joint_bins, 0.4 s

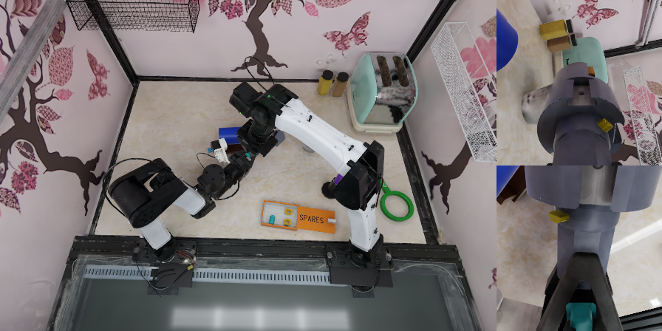R joints 51 118 120 -80 -7 87, 270 37 195, 4 23 -97, -60 -77 -21, 11. L joints -45 99 19 78 -5 -79, 294 29 145, 76 -65 -4, -11 -19 97, 34. Camera -130 20 875, 46 3 -89, 3 -100 -2

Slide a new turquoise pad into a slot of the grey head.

124 129 129 126 128 128 0 128 128 128 128 128 128 0
